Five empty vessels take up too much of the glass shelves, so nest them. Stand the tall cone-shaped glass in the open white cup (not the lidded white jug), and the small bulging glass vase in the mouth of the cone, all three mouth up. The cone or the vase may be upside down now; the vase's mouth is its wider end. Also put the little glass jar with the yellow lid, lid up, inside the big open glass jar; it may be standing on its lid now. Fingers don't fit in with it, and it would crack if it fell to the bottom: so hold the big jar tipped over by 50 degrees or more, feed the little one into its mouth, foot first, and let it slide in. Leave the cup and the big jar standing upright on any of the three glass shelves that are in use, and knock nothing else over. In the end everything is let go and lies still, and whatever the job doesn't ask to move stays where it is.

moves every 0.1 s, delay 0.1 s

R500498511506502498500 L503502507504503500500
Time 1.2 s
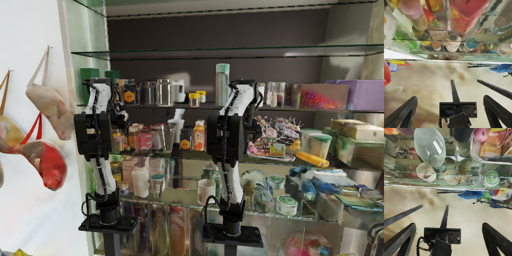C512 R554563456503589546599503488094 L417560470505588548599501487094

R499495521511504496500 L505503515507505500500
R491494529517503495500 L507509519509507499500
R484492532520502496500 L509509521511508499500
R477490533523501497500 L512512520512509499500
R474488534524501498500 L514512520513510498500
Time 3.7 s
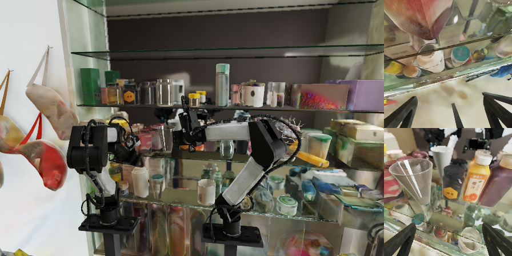C512 R493567489487524596599499514094 L430603486530572562590499457094

R471484503519505508500 L516511514514510498500
R473486503517505508500 L516511512513510498500
R474487502516505508500 L515512510512509498500
R473483505516505509500 L513512507510508498500
R474481506514504509500 L511509506508507499500
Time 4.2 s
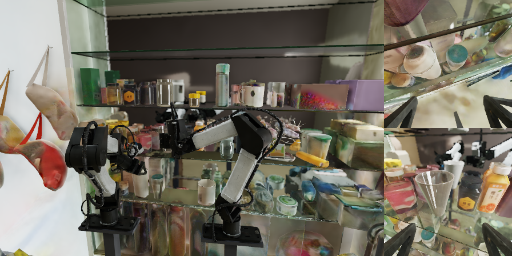C512 R478566490487508599599501513094 L434613487536567565587500451094

R483481505511504508500 L509501506508506499500
R487483506509503507500 L508498506507505499500
R489484507508502506500 L507498504505504499500
R488488508507501505500 L507500502504504499500
R489489506505501504500 L506501501503504499500
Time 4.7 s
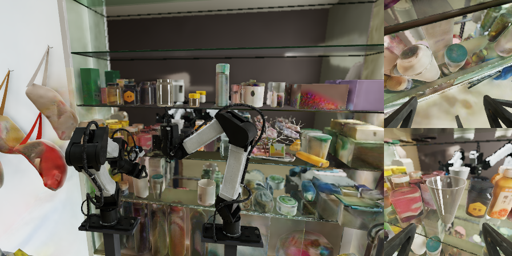C512 R472567493487501599599501513094 L434615488537565566587502450094

R492488506505501504500 L506500501503503499500
R494487507504501504500 L506498501503504499500
R495489508504501504500 L506498502503503499500
R495491509503501503500 L505497502503503499500
R495492509503501502500 L505497502503503499500
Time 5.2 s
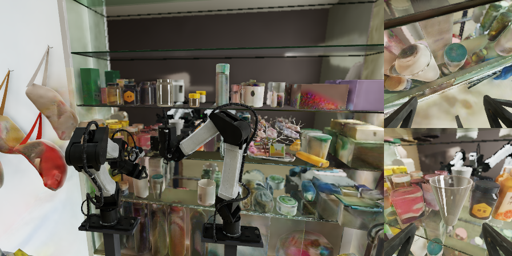C512 R470569495488500599599501512094 L435615488537565566586502450094

R496492509502501502500 L505498501502503499500
R497490507503501503500 L504499501502503499500
R497489505503501503500 L503499500
R497489504503501503500
R497488504503500503500
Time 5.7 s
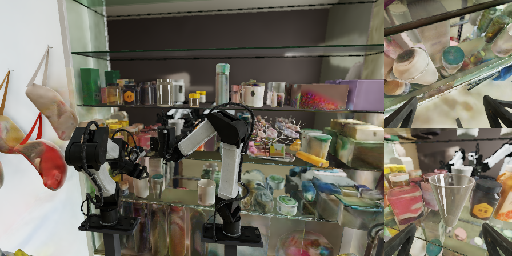C512 R469570496488500599599500512094 L436615488540563566585502447094

R498488504503500503500
R498488504503500504500
R498490503502500503500
R499494502
R499498501
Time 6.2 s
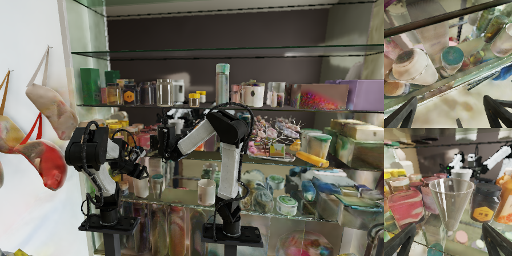C512 R469566497489498599599502511094 L436615488540563566585502447094

hold
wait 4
R500500506
R500500513500497500500
R499501521
R497502525
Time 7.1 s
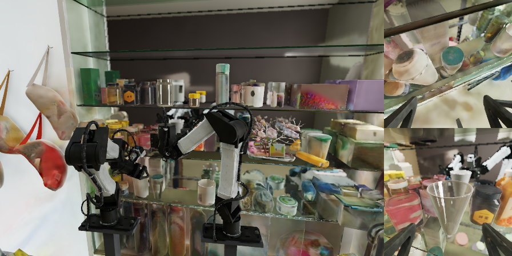C512 R471566501490497599599503510094 L436615488540563566585502447094

R493501527500498499500
R492500527
R493500524
R495500521
R495501516
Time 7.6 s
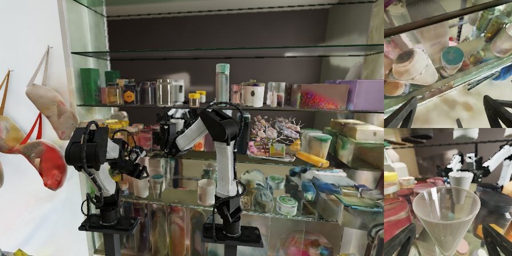C512 R470566513490497599599503510094 L436615488540563566585502447094

R495501512500498500500
R495502508
R497503506
R498503503499500499500
R498502501
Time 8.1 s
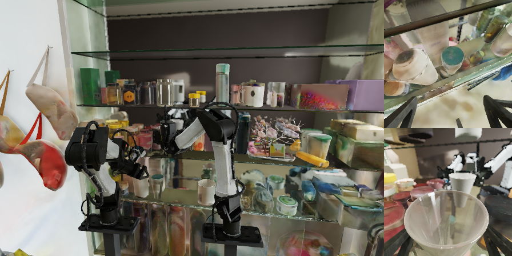C512 R469566516489497599599503511094 L436615488540563566585502447094

R498502500
R499503500
R499504499
R499504499
R499504499499500499477
R500504500499500499477
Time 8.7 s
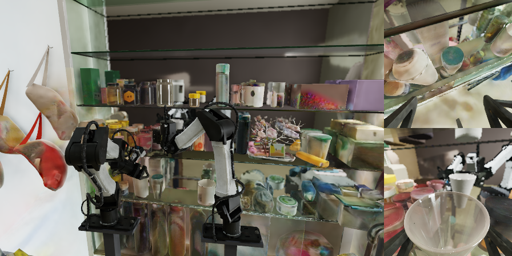C512 R469565516489496599599503511089 L436615488540563566585502447094

R500504500499500499484
R500504500499500499484
R500504500499500499484
R500502499498500498490
R500500499497500497490
R500493498498500498490
R501486497
R502483496
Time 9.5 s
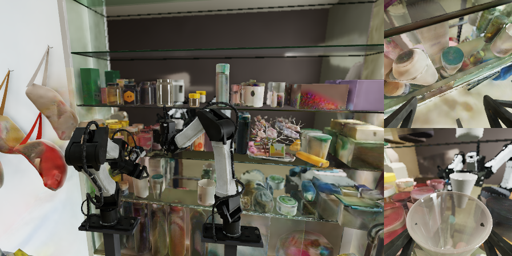C512 R468565517489499599599501511089 L436615488540563566585502447094

R503480495501500501490
R504480494
R504480494502500503490
R505480494503500503490
R505480494503500503490
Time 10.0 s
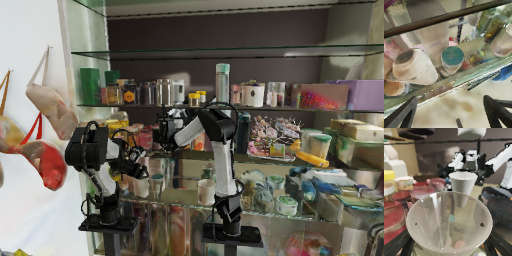C512 R468565517489500599599500511089 L436615488540563566585502447094

R505480494503500503490
R505480494503500503490
R504481494503500503490
R503482495503500504490
R502485496503500504490
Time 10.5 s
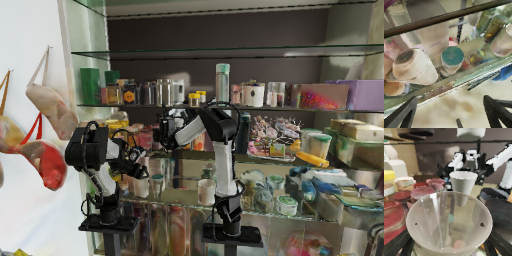C512 R469563516489500599599500511089 L436615488540563566585502447094

R500491498502500503490
R499496499
R499498500
R500498501
R500498501
R500498501
R500498501
R500498501
R500498501
hold
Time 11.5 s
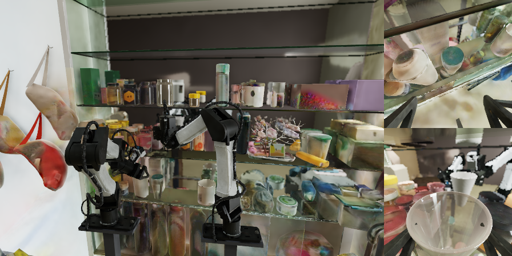C512 R469561516489499599599501511089 L436615488540563566585502447094

hold
hold
hold
hold
hold
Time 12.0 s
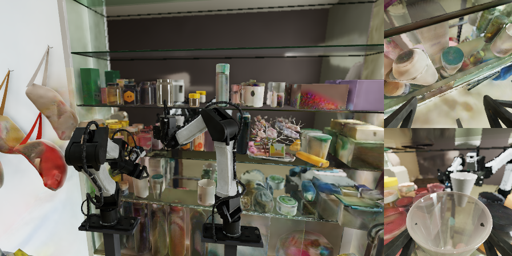C512 R469560516489498599599502511089 L436615488540563566585502447094

R504508489498503497490 L501496505503495500500
R508516478496505494490 L502492510507490500500
R511516465496505494490 L510491512510490500500
R515515455496504493490 L515490513512490498500
R517511463497504494490 L512489513511491498500
R516511463496503493490 L513488514511491497500
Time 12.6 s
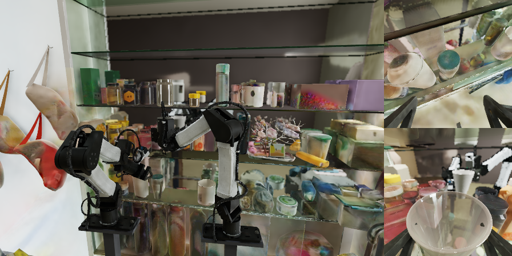C512 R469560504491498600600502509089 L442615488538560571586505450094

R515517462495503490490 L515488514512492496500
R513524458494501487490 L519490512512493496500
R514522455494499485490 L522491511511492495500
R517519456494497484490 L523490512511491495500
R517517461494497483490 L521489513511491494500
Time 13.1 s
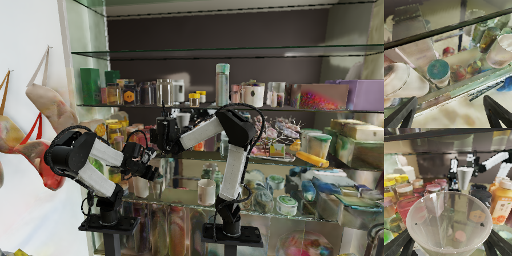C512 R471558488489498599599502511089 L453614488539553575586508450094

R521513464495495483490 L523488513512490493500
R523513466496493481490 L527486513513489492500
R521519473496494480490 L524484512512490491500
R519519474496492479490 L525482512512489490500
R516522475496489478490 L529481512513489489500
